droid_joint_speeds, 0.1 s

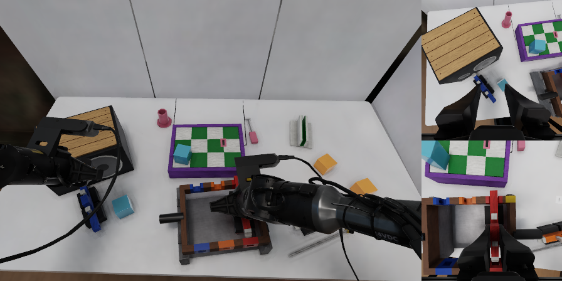R joints 56 92 -48 -29 39 69, 231 -88 92, 35 4 -94, 13 -99 1, 16. L joints -9 63 -43 4 45 -4, 263 272 182, 45 -6 -89, -13 -99 0, 49. Camera 3 -16 637, 61 1 -79, 1 -100 0

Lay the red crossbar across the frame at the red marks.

[0.04, -0.03, 0.04, -0.01, 0.00, 0.05, 1.00, 0.00, 0.00, 0.00, 0.00, 0.00, 0.00, 0.50]
